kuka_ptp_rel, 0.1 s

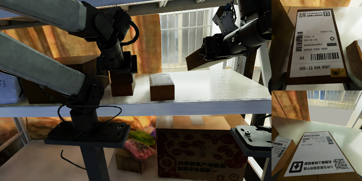R joints 24 33 15 -4 4 2, 255 -128 148, 87 32 -38, 34 -94 -1, 82. L joints -26 40 21 -28 -26 -24, 233 197 98, 75 12 -65, 15 -99 -1, 91. Camera -312 21 236, 91 20 -35, 18 -98 -9

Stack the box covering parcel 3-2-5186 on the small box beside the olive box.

R: GRIP(40.7)
L: PTP_REL {A1 -1.40, A2 -1.44, A3 1.32, A4 -3.16, A5 -1.08, A6 -1.31}
L: GRIP(92.2)
